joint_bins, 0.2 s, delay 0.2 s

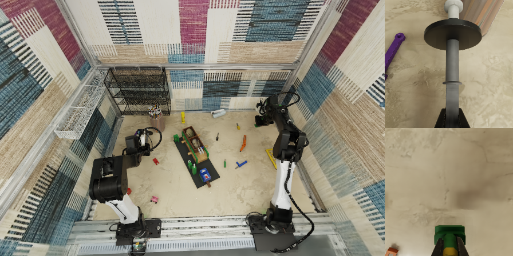R joints -10 142 129 -55 -7 -16, 566 -394 67, 39 3 -92, 11 -99 1, 14. L joints 7 99 42 17 10 7, 429 331 55, 76 -7 -65, -8 -100 1, 12. Camera -111 61 889, 62 -2 -78, -3 -100 0

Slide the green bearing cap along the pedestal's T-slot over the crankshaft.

128 129 129 127 128 128 0 128 128 128 128 128 128 0
